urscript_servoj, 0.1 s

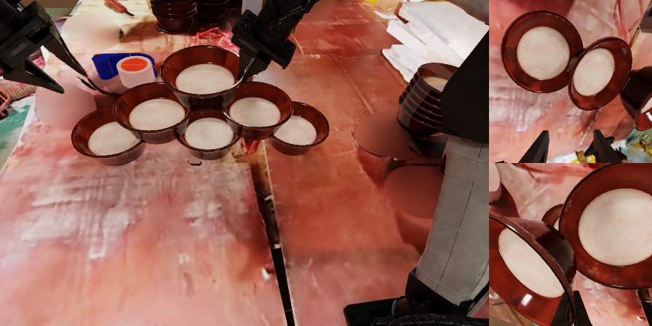R joints 24 115 116 -71 -15 52, 401 -86 202, 18 37 -91, -39 -82 -41, 5. L joints -5 108 108 -79 24 -31, 382 205 215, 14 -42 -90, 36 -82 44, 43. Camera -16 -14 465, 62 -13 -78, -13 -99 7
servoj([0.4128, 2.0142, 2.0258, -1.2441, -0.2662, 0.9045]) # right
rq_move(242) # right
servoj([-0.0944, 1.8829, 1.8866, -1.3771, 0.4145, -0.5415]) # left
rq_move(139) # left

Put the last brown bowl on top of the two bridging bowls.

servoj([0.3995, 2.0193, 1.9633, -1.2191, -0.3121, 0.8953]) # right
rq_move(255) # right
rq_move(138) # left
